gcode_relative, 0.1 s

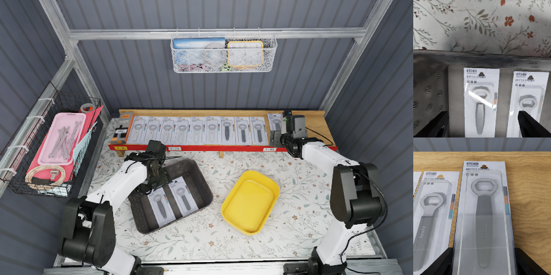R 504 -271 125, 72 -2 -70, -3 -100 -1, 67. L 301 255 90, 20 11 -97, 47 -88 -1, 83. Camera -107 54 902, 62 -1 -78, -2 -100 -1

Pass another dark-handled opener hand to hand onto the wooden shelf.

T1 G91 G1 X0.0 Y0.0 Z0.0 A0.0 B0.0 C0.0 S54.4
T2 G91 G1 X-0.5 Y0.4 Z0.0 A0.0 B0.0 C0.0 S83.8
